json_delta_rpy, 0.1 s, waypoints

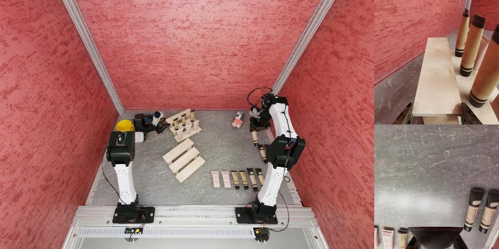R 422 -356 177, 8 8 -99, 12 -99 -7, 35. L 525 179 118, 54 -81 -20, -83 -55 -1, 51. Camera -120 50 894, 63 -1 -78, 0 -100 1

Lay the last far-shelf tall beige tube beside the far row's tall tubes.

{"right": {"position": {"x": -28.5, "y": -23.6, "z": -63.0}, "rotation": {"roll": -0.9, "pitch": 12.9, "yaw": -1.2}, "grip": 0.27}, "left": {"position": {"x": 0.1, "y": -0.1, "z": 0.1}, "rotation": {"roll": 0.2, "pitch": 0.3, "yaw": 0.0}, "grip": 0.46}}
